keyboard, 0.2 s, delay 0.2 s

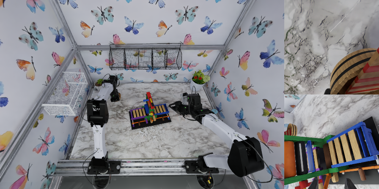R 208 708 463, -58 59 56, 68 73 -6, 32. L -218 806 595, -1 98 18, -26 -17 95, 5. Camera 881, 0 78 63, 100 0 0

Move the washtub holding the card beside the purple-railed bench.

R> x1 L> d25 r9 s16 e4 x5
